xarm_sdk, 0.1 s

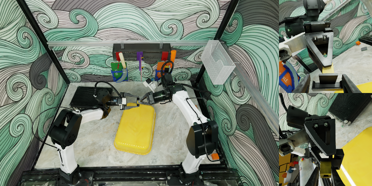R 342 -66 274, 2 91 -42, 54 -36 -76, 18. L 351 -38 261, -8 -99 9, -81 2 -59, 52. Camera -126 -55 908, 64 0 -77, -1 -100 0
right.set_servo_cartesian([341.9, -66.3, 274.1, -118.8, -29.9, 14.3])
right.set_gripper_position(167)
left.set_servo_cartesian([350.6, -38.0, 260.6, -81.4, -53.7, 168.3])
left.set_gripper_position(485)

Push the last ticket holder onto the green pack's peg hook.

right.set_servo_cartesian([341.8, -66.3, 274.2, -118.8, -30.0, 14.3])
right.set_gripper_position(0)
left.set_servo_cartesian([350.8, -38.1, 260.3, -81.4, -53.8, 168.4])
left.set_gripper_position(449)
